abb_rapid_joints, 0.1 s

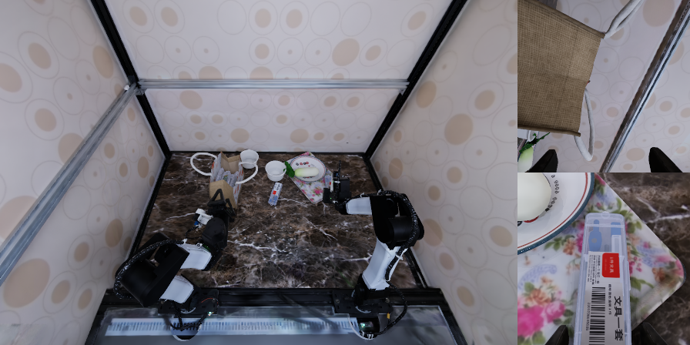R joints 4 110 50 15 11 4, 457 -296 29, 72 -13 -68, -10 -99 8, 54. L joints -35 82 12 70 -34 -109, 333 201 179, 100 2 0, -1 33 94, 66. Camera -132 73 892, 64 -1 -77, -1 -100 1
T_ROB_R: MoveAbsJ [4.2,109.5,50.1,15.4,11.1,4.3], vmax, fine, tool0;
T_ROB_R: g_MoveTo 54.4;
T_ROB_L: MoveAbsJ [-34.6,82.5,11.8,70.2,-34.2,-109.3], vmax, fine, tool0;
T_ROB_L: g_MoveTo 66.2;

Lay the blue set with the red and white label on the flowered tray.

T_ROB_R: MoveAbsJ [11.3,100.7,50.9,3.6,16.3,11.4], vmax, fine, tool0;
T_ROB_R: g_MoveTo 54.9;
T_ROB_L: MoveAbsJ [-29.8,79.4,10.7,64.8,-34.1,-109.1], vmax, fine, tool0;
T_ROB_L: g_MoveTo 65.9;
